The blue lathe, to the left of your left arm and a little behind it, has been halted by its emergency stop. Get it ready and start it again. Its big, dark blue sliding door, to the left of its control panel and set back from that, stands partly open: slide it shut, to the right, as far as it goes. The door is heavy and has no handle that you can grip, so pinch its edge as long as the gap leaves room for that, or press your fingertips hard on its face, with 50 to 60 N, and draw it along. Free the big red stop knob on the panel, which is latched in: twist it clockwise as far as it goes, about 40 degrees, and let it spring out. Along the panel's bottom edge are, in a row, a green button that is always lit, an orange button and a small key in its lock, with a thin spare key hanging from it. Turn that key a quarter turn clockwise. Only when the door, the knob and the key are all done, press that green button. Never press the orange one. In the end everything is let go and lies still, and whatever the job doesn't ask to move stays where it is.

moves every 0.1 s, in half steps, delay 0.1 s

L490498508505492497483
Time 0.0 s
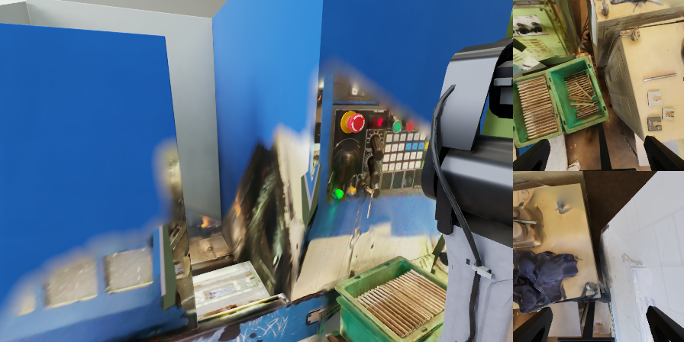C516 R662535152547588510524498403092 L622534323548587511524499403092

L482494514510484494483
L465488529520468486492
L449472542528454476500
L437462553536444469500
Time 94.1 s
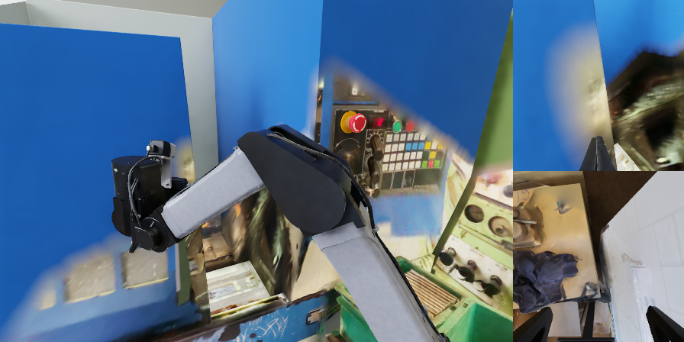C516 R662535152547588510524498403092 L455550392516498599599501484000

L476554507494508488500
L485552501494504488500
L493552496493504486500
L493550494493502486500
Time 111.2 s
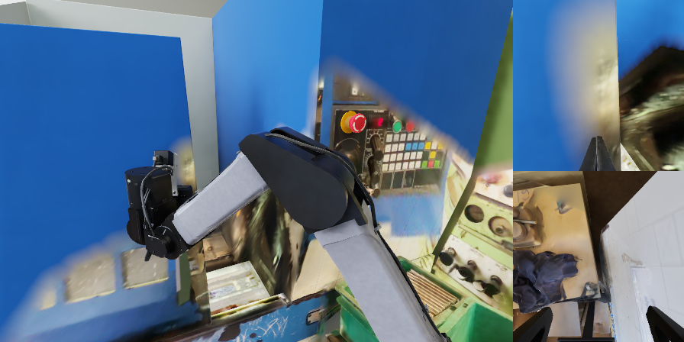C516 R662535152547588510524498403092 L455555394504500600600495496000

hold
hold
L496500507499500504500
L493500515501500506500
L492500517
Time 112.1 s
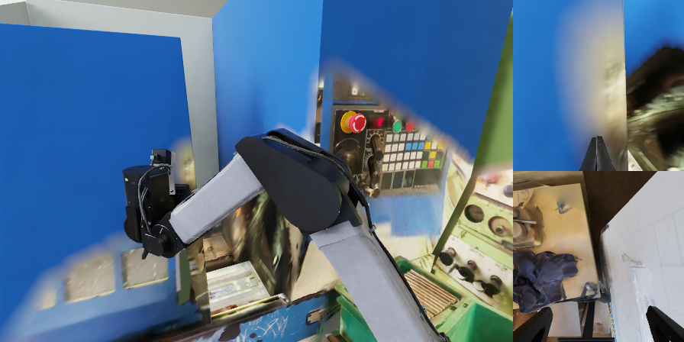C516 R662535152547588510524498403092 L453555395504499600600497496000

L598662664466500459500
L597658660466500461500
L595658659466500461500
L615668670464504459500
L637676683463510457500
L639676683461512456500
L500500500500500500500
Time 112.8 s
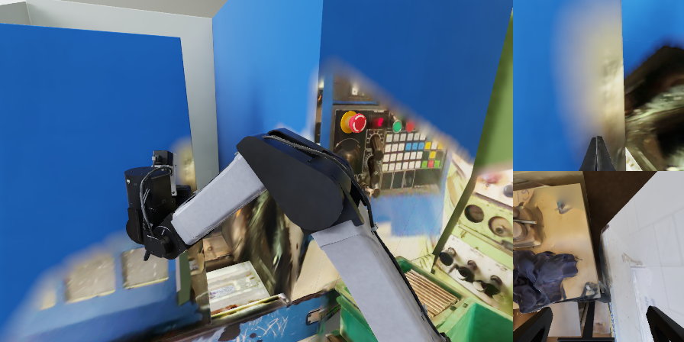C516 R662535152547588510524498403092 L453556395503500600600495497000

L500500500500500500500
L494500507
L493500505
L495502505
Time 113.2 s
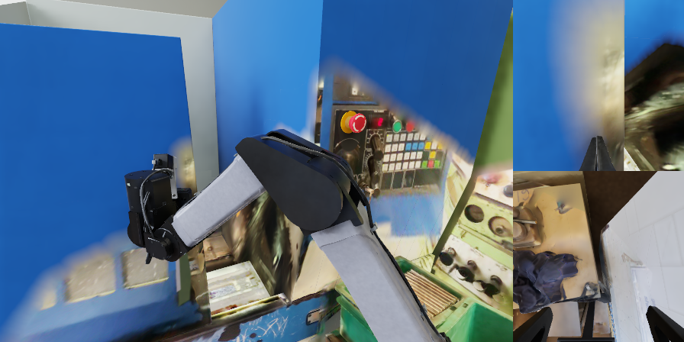C516 R662535152547588510524498403092 L454557395504501600600494496000

L497504505
L497504505
L497504505
L504496493500498502500
L511488480501498504500
L513484480
L514480483503500507500
L511474498502500509500
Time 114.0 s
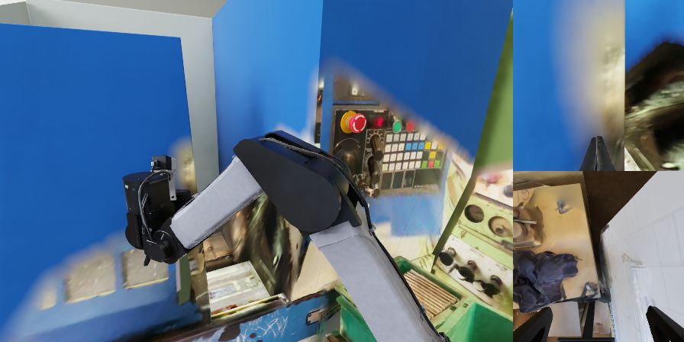C516 R662535152547588510524498403092 L454558394504501600600493496000

L508472512502500509500
L508474512503500507500
L505474507503500507500
L505480503
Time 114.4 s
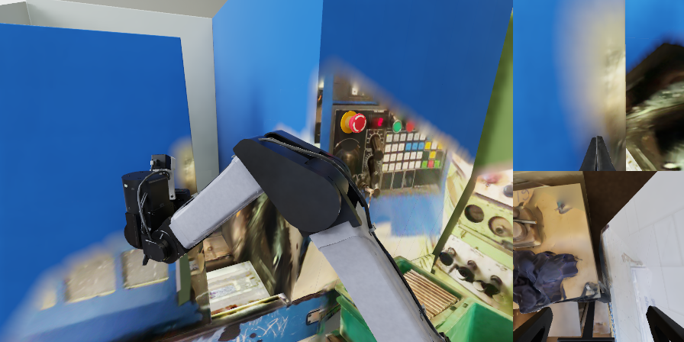C516 R662535152547588510524498403092 L453557394504500600600495496000

L505482503
L505482503
L507482504
L505484503
L505484503
L505484503
L505484503
L506484501
L504486499
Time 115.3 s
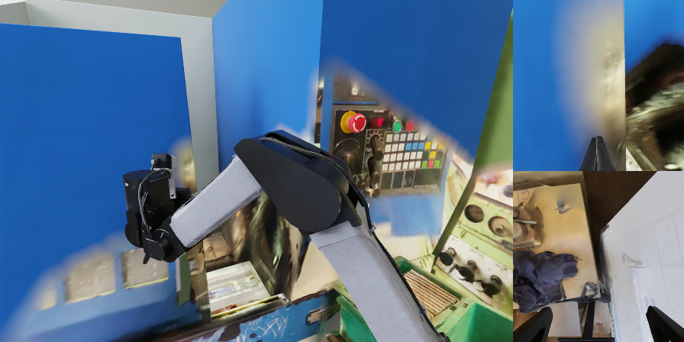C516 R662535152547588510524498403092 L454557395504500600600495496000

L502490498
hold
L500504500
L500506500
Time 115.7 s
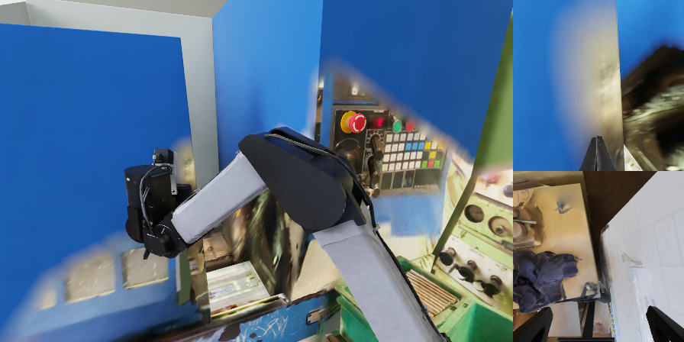C516 R662535152547588510524498403092 L454555395504499600600498496000

L500506500
L500504500
L500504500
L500504500
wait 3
L500504502
L497504505
L496504509
L495504513
L493534541494490490500
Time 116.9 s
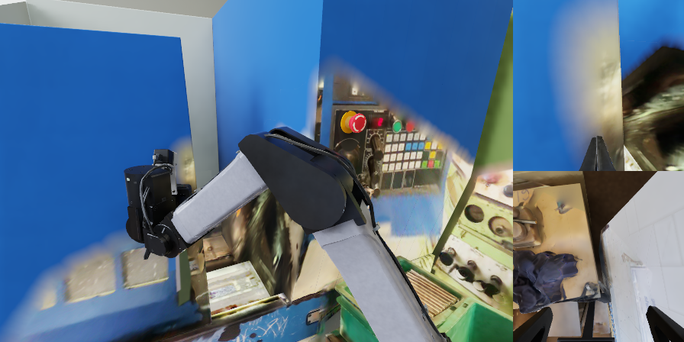C516 R662535152547588510524498403092 L454555395504500600600497496000

L490566572489480483500
L501618595478476470500
L509668621466468459500
L517684631463466457500
L525702643459466454500
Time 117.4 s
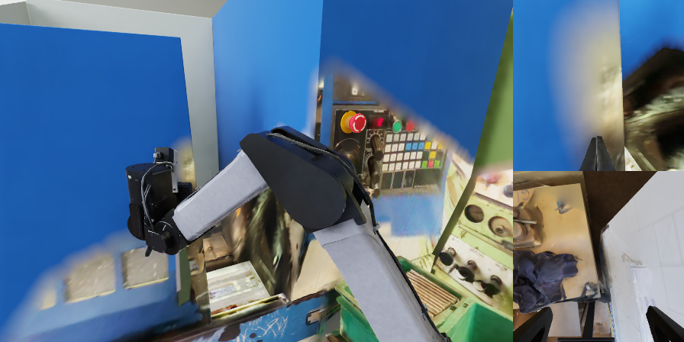C516 R662535152547588510524498403092 L454554396502500600600497498000

L525702643461470456500
L523700643461474456500
L525700643463480457500
L525700643462482459500
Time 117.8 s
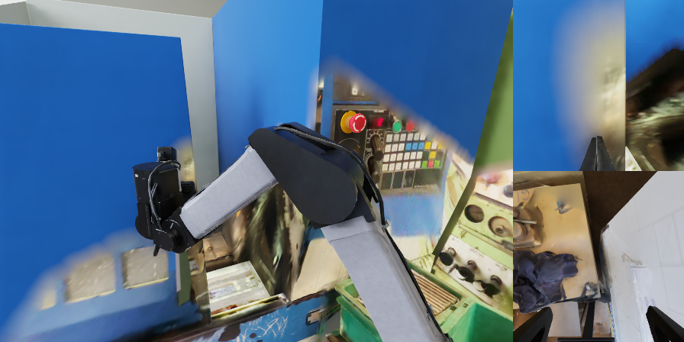C516 R662535152547588510524498403092 L454554396496501600600495504000

L525700643462482459500
L527700644462482459500
L527700644462484459500
L527700644464484459500
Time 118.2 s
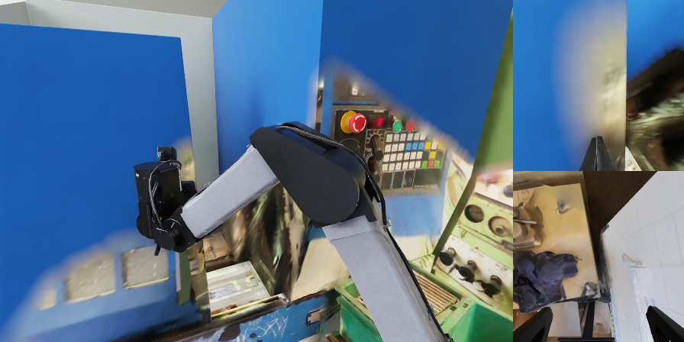C516 R662535152547588510524498403092 L454554396495501600600495505000

L538700648464490459500
L549698653464494459500
L559696657464498459500
L570696662464504459500
L579694666464508459500
L589692668466512459500
L596692672467514457500
L604690674467518457500
L610690675467520457500
L615688678467522457500
L619688679467524457500
L625688680467526457500
L629688681467528457500
L635686683467530457500
L635686681467530457500
L637686681467528457500
L639686682467528457500
L641686680465528457500
L644686679464526459500
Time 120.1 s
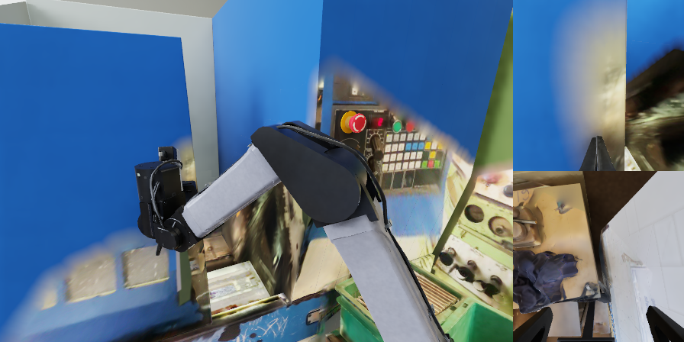C516 R662535152547588510524498403092 L455554396495502600600494505000

L500500500500500500500
L500500500500500500500
L477496484
L484500490
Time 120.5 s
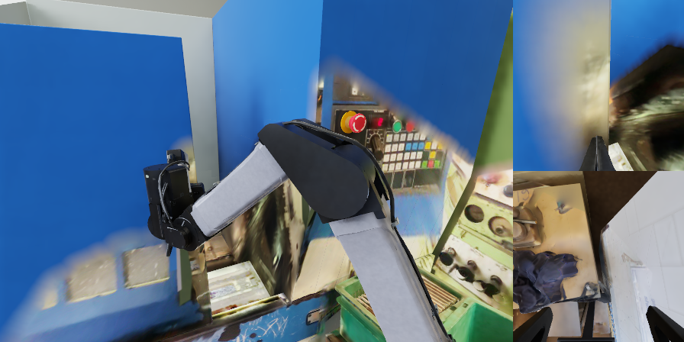C516 R662535152547588510524498403092 L459557397498504600600490503000

L484498490
L483492474503502505500
L484486455506508510500
L474482453509510512500
L470480460511514515500
L470484487509514514500
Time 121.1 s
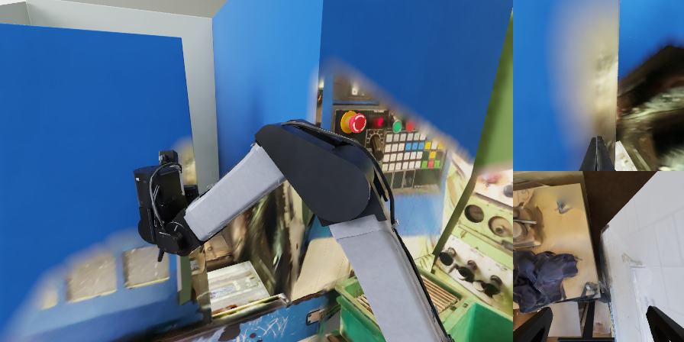C516 R662535152547588510524498403092 L456555393497502600600493503000

L469504509506512508500
L479528512500510498500
L487538505499508494500
L492536498497506493500
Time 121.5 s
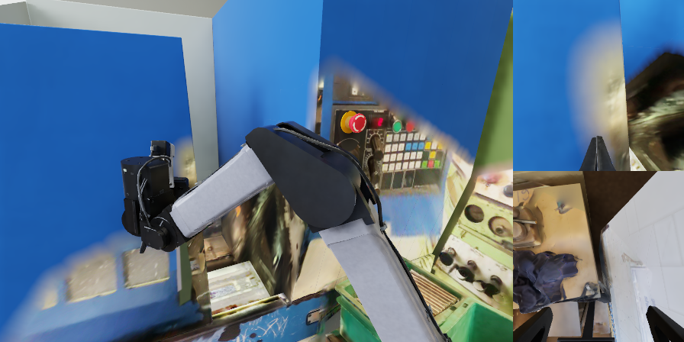C516 R662535152547588510524498403092 L452550393500498600600500500000

L493530496499506494500
L490530498499504494500
L490530498499504494500
L494526499499504496500
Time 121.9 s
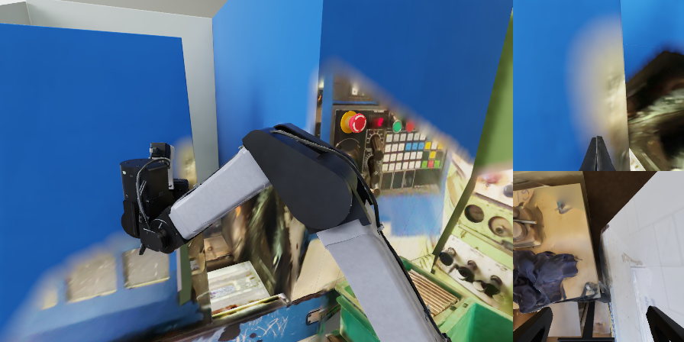C516 R662535152547588510524498403092 L452552393502499600600499498000

L497514497
L497500495
L497494495
L495498495
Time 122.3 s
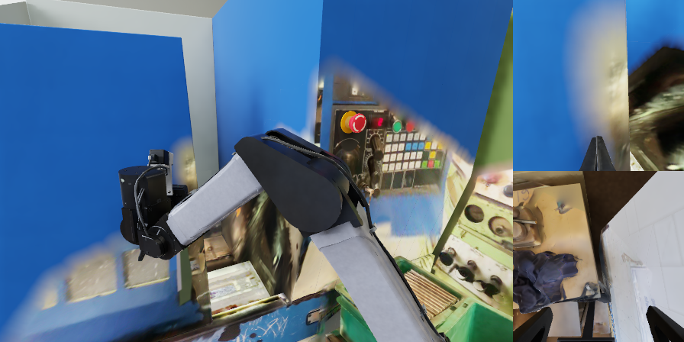C516 R662535152547588510524498403092 L452554394504499600600497496000

L497502497
hold
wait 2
L496502507498500498500
L494502515
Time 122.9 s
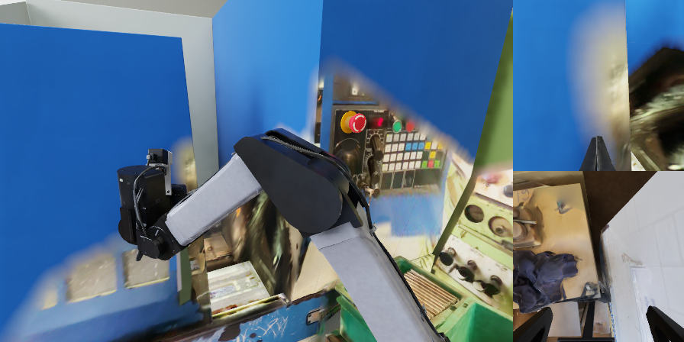C516 R662535152547588510524498403092 L452554393504498600600498496000

L494502517
L496508518497500495500
L496512518495498493500
L496514519495494493500
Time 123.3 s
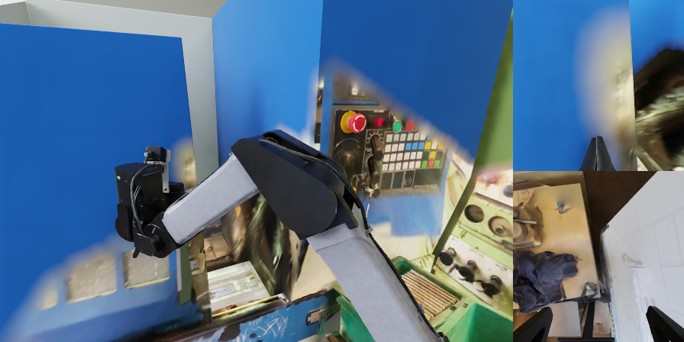C516 R662535152547588510524498403092 L450553394504498600600500496000

L502556556488486481500
L506596592482478471500
L521636622472476463500
L537678654463470455500
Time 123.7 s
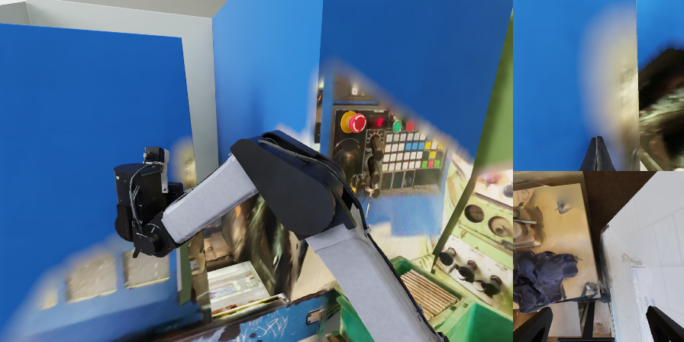C516 R662535152547588510524498403092 L449553394503498600600499497000

L555692671459472454500
L574708689456474449500
L590708697456486451500
L605708705456498451500
L619706708458508451500
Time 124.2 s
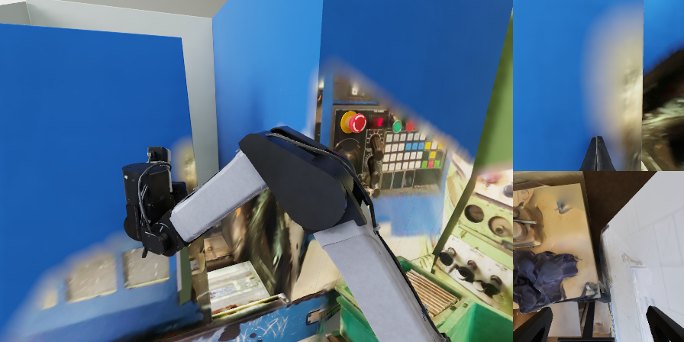C516 R662535152547588510524498403092 L449553394494499600600497506000

L630706712458516451500
L638704714458520451500
L645702718460524452500
L651702719460526452500
L657702720460528452500
L661700721460530452500
L663700722460530452500
L665700722460530452500
L665702722458530451500
L667702721458530451500
L669702721458528451500
L671702720458528451500
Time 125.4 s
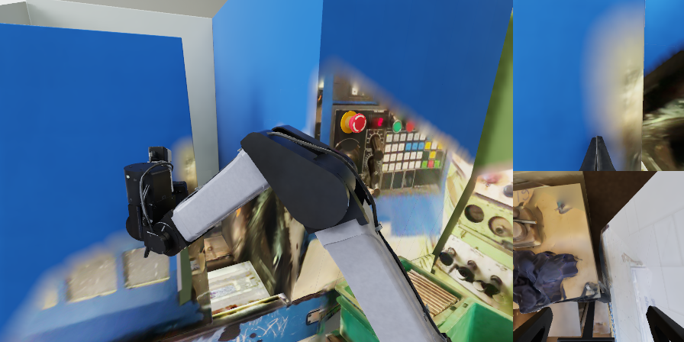C516 R662535152547588510524498403092 L450553394493499600600497507000

L673702720458528451500
L500500500500500500500
L500500500500500500500
L478484462503492505500
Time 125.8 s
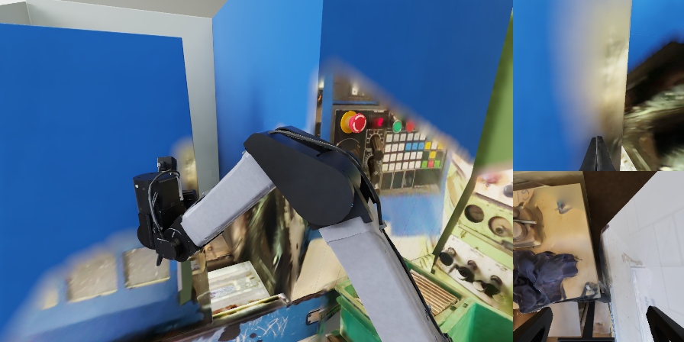C516 R662535152547588510524498403092 L455559395498503600599490502000

L486494470500492502500
L506494491
L514494501
L516496504
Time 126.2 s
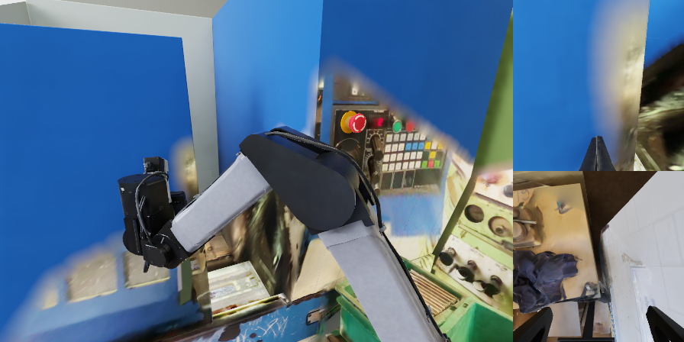C516 R662535152547588510524498403092 L450558389493502600599491507000

L514496501
L514494501
L512490503
L509484504
L507482504
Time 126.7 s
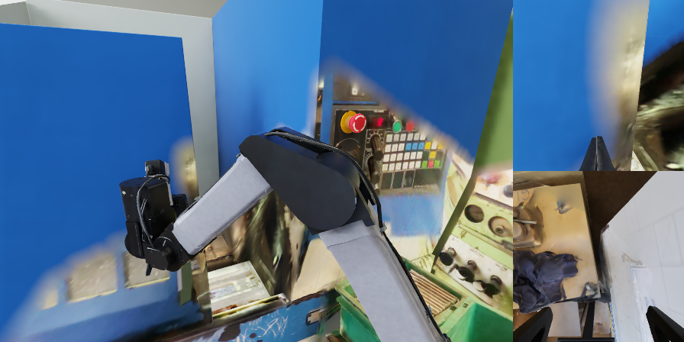C516 R662535152547588510524498403092 L451560389493503600599490507000

L506488501
hold
L498504500
L498506500
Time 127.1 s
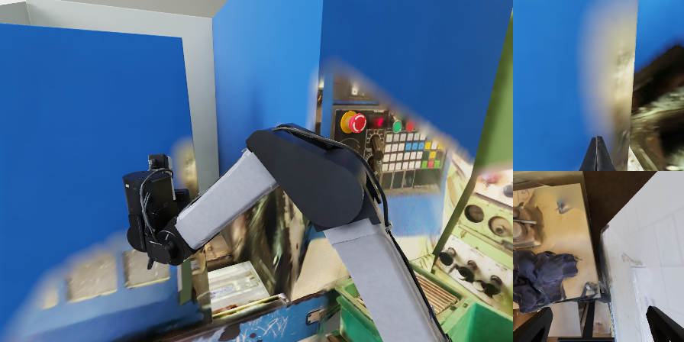C516 R662535152547588510524498403092 L452557390494502600599492507000

L498506500
L498504500
L498504500
L497502503502504500500
L496498509503508503500
L495494513503512505500
L492492517505516507500
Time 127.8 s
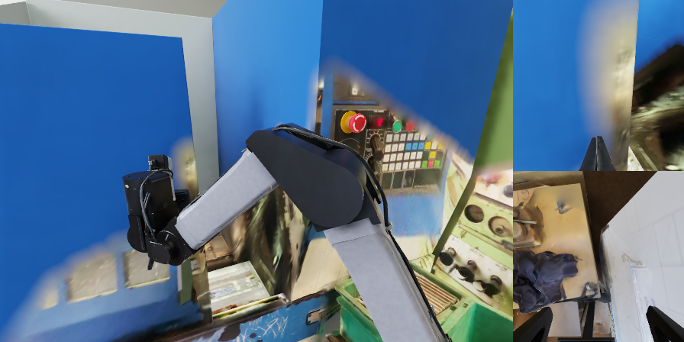C516 R662535152547588510524498403092 L452557390494502600599492506000

L491496521505518507500
L493512521503518505500
L496522516502514500500
L497522512500510500500
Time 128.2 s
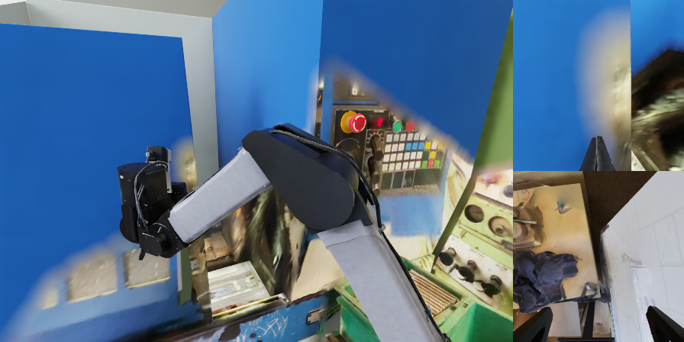C516 R662535152547588510524498403092 L451553392499500600600496500000

L498518510500508500500
L496516509502506500500
L494516509500506500500
L494516509500506500500
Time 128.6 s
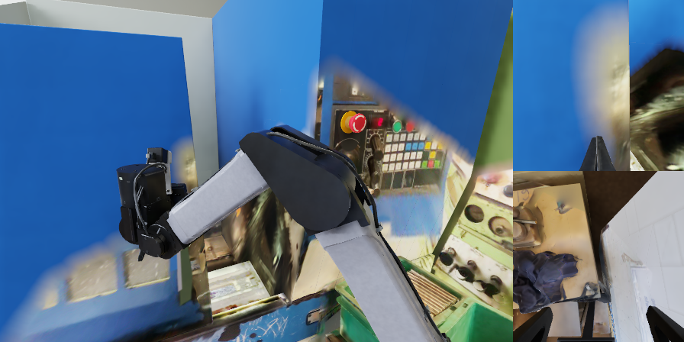C516 R662535152547588510524498403092 L452554392501500600600496499000

L496514507
L499510504
hold
hold
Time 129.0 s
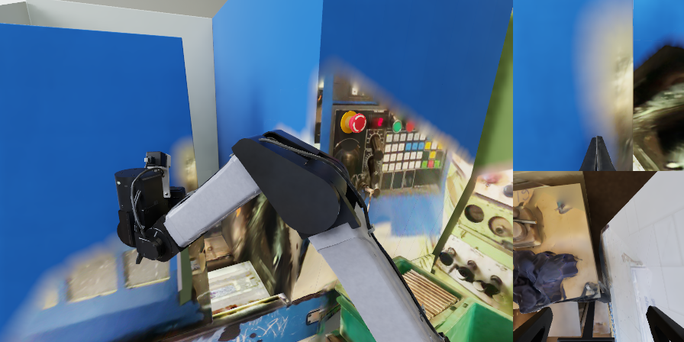C516 R662535152547588510524498403092 L451556393504500600600496496000

hold
hold
hold
hold
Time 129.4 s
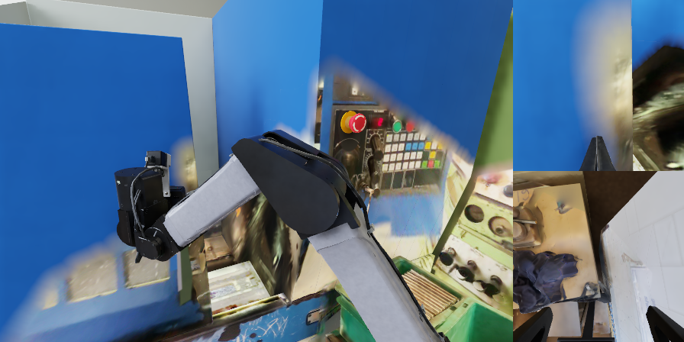C516 R662535152547588510524498403092 L451555393504500600600496496000

L497502503
L496502507502498502500
L496502509
L495500511
L493500513500494500500
L491498514500492500500
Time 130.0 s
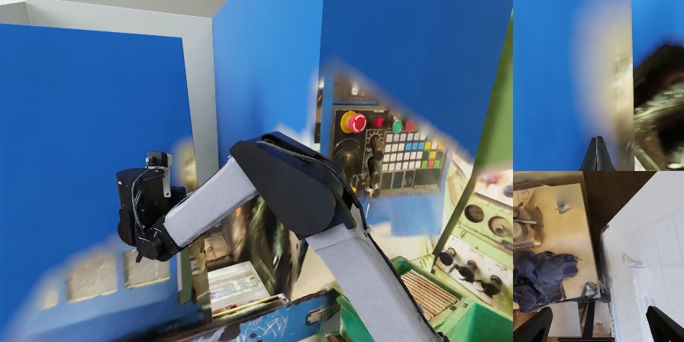C516 R662535152547588510524498403092 L451556394505499600600497495000

L490532543494484490500
L492562572490476481500
L503608603478470470500
L513654632468464460500
L526668646465466457500
L541682661461466456500
L558682669461476454500
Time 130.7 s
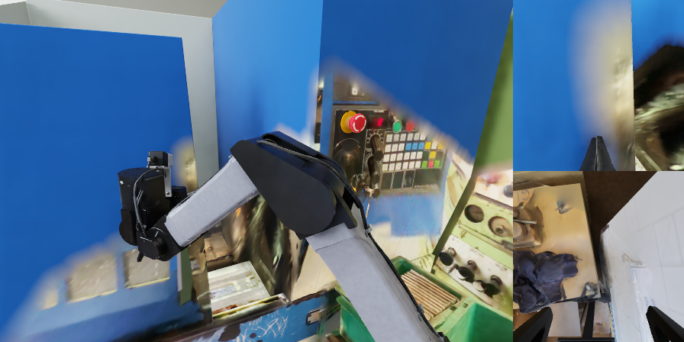C516 R662535152547588510524498403092 L451556394503499600600498497000

L576682677463488455500
L593680683463500457500
L613678690463510457500
L630676696463518455500
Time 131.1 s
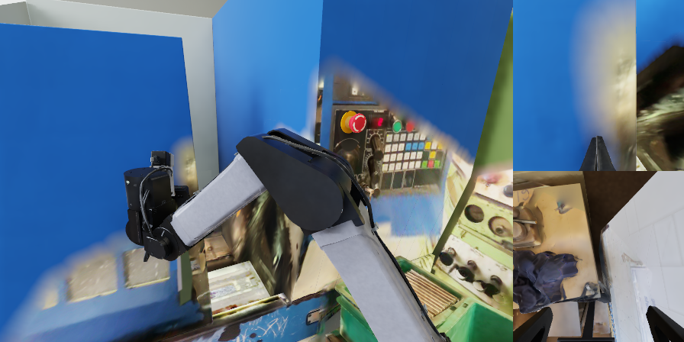C516 R662535152547588510524498403092 L451556394498499600600497502000

L647674702463526455500
L666670706465534455500
L684668710465540455500
L500500500500500500500
L500500500500500500500
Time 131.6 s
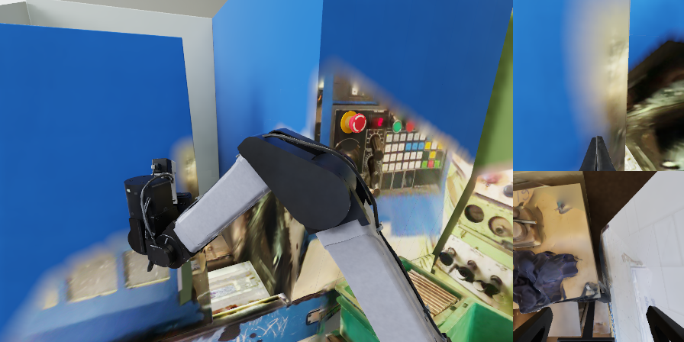C516 R662535152547588510524498403092 L455560394501502600600492499000

L490492481
L497504487
L495504487
L496492472502494502500
L497478458503492505500
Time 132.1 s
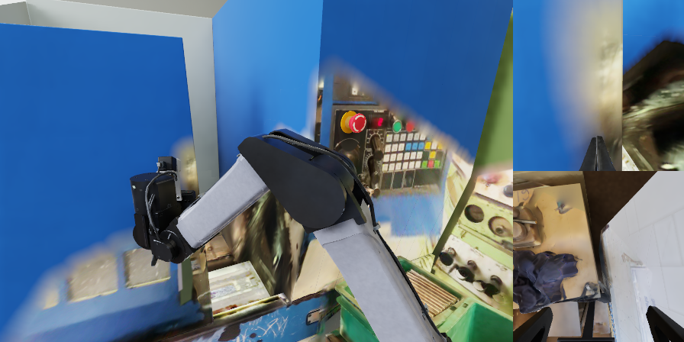C516 R662535152547588510524498403092 L456559395503501600600493497000

L492478463503496505500
L488474473503502507500
L489468487503508507500
L486472499503512507500
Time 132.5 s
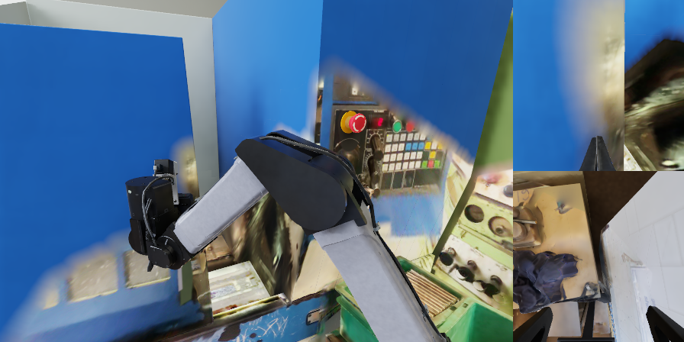C516 R662535152547588510524498403092 L455559393503500600600495497000

L486490497500508500500
L490514491497504493500
L493522486494500490500
L493516486496498491500
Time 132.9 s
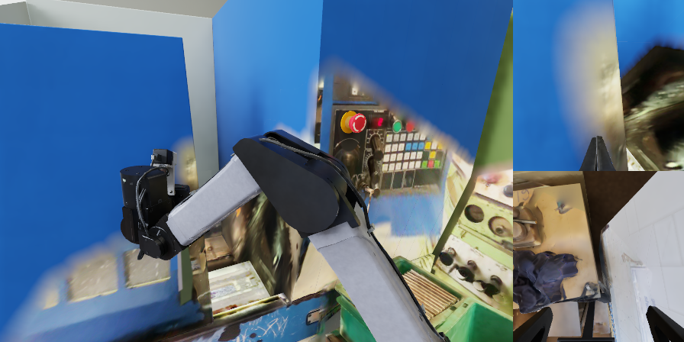C516 R662535152547588510524498403092 L454554394508498600600500492000

L491512486496498491500
L491510488495496493500
L491510488497496493500
L494508492497498495500
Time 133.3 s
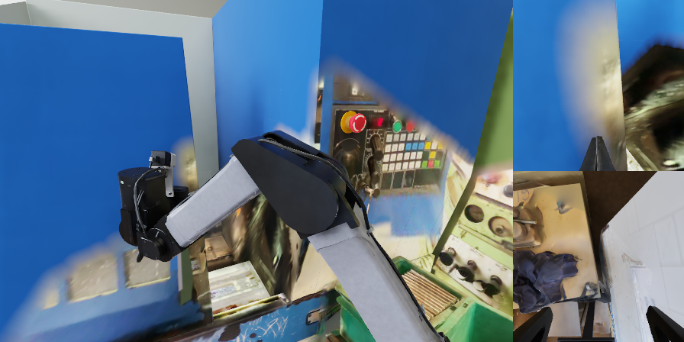C516 R662535152547588510524498403092 L454555393508499600600498492000

L499504496
L502504498
hold
hold
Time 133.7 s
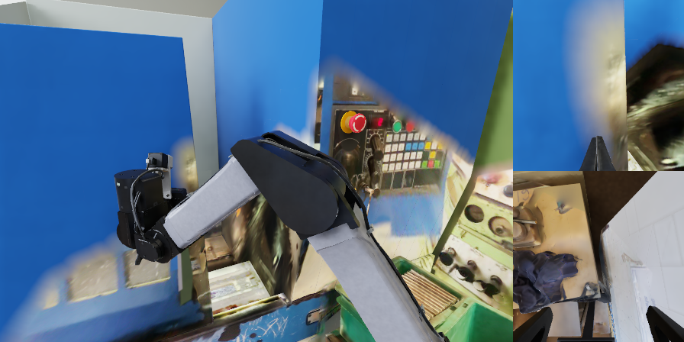C516 R662535152547588510524498403092 L453556393507500600600496493000

hold
L498498510502502502500
L494498517503504505500
L493498523
L490498526503500505500
L491522555497488495500
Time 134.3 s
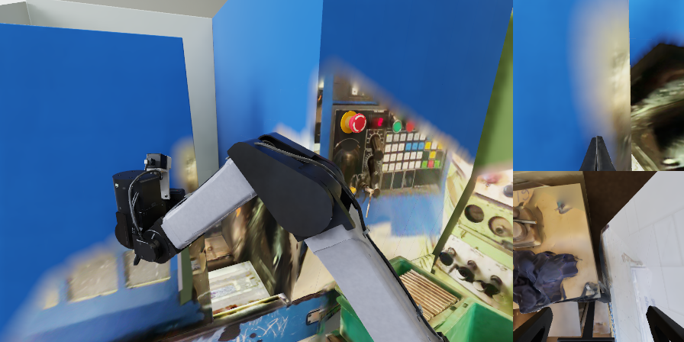C516 R662535152547588510524498403092 L452557393508500600600496492000

L494548589492478488500
L509582621486474480500
L522620655478468472500
L541630669474470469500
L560642686472472469500
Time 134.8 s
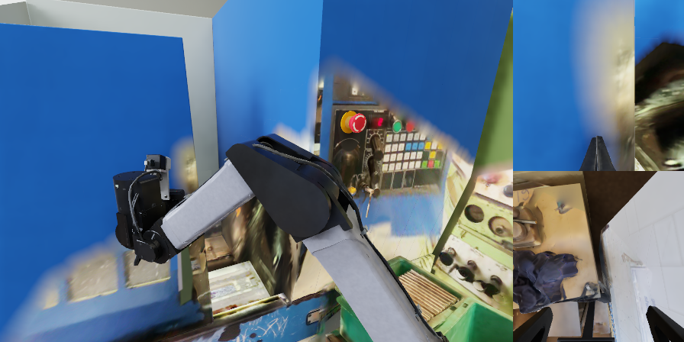C516 R662535152547588510524498403092 L451557394506500600600496494000

L573644691470480469500
L586644696472492469500
L590644697472496469500
L595644696472500469500
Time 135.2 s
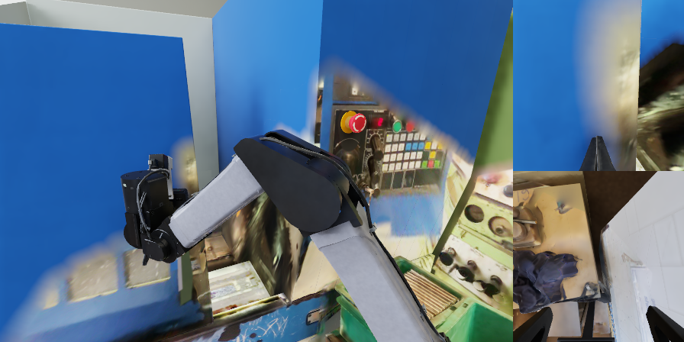C516 R662535152547588510524498403092 L451557394499501600600494501000

L599644697474502469500
L603644696474504469500
L605644696474506469500
L609644695472510469500
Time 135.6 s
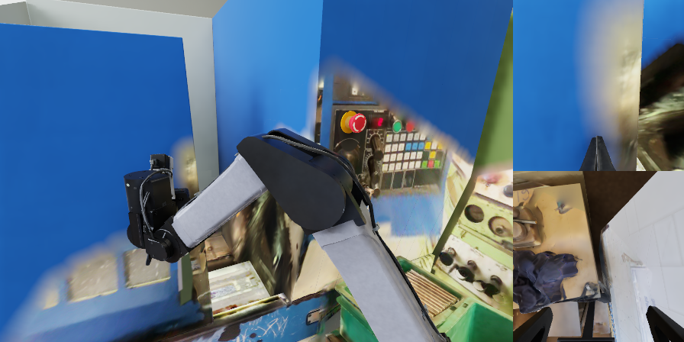C516 R662535152547588510524498403092 L451557394496501600600495504000

L613644696472512469500
L617644695472512469500
L621644696472514469500
L626644695473514467500
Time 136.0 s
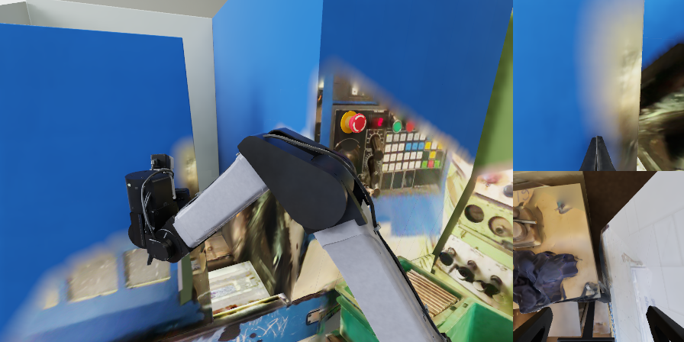C516 R662535152547588510524498403092 L451557394495501600600495505000

L630644696473518467500
L634644695473518467500
L638644696473520467500
L642644695473522467500
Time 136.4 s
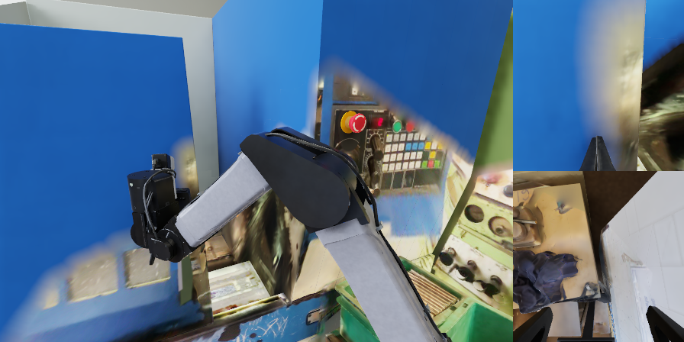C516 R662535152547588510524498403092 L451557394493501600600495507000

L646644695473524467500
L649644694473526467500
L500500500500500500500
L500500500500500500500
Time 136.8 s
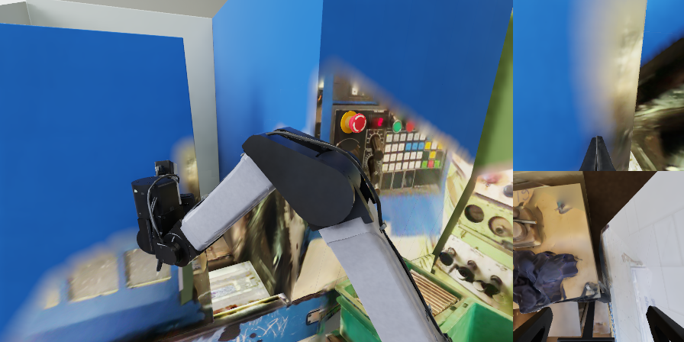C516 R662535152547588510524498403092 L454562394494505600599489507000

L493492511
L495488513
L490486508
L494488509
